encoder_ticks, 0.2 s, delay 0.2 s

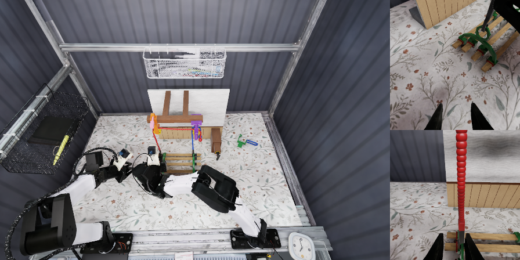R joints 67 127 81 21 63 22, 351 118 139, 98 1 -20, 1 -100 0, 24. L joints 10 77 32 -9 41 42, 311 248 86, 55 -56 -62, -72 -70 0, 31. Camera -131 -53 891, 64 -2 -77, -2 -100 0
2805,3490,2968,2292,2768,2303,24,2162,2923,2409,1951,2510,2524,31

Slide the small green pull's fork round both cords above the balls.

2817,3477,2947,2271,2792,2323,24,2162,2923,2409,1951,2510,2524,31
